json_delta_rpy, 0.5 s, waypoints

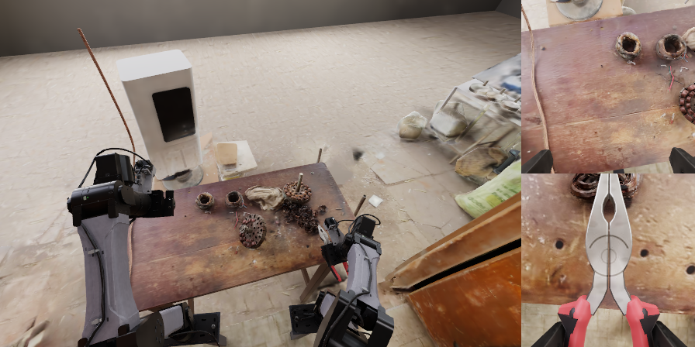R 190 -293 69, 33 7 -94, 22 -98 0, 65. L 271 261 328, 49 0 -87, 1 -100 0, 92. Camera -84 -15 873, 64 -4 -77, -8 -100 -1

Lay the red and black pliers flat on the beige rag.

{"right": {"position": {"x": 162.8, "y": 125.6, "z": 26.4}, "rotation": {"roll": 0.1, "pitch": 0.6, "yaw": 22.6}, "grip": 0.26}, "left": {"position": {"x": 0.0, "y": -0.1, "z": 0.1}}}
